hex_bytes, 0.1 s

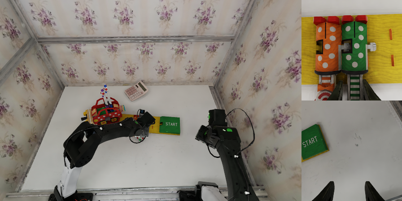R 268 716 368, 5 91 42, 88 16 -45, 50. L -53 854 486, 4 87 49, 99 3 -12, 30. Camera 878, 1 76 65, 100 -1 0

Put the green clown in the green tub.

800800800800800800788800800800800800800AF5
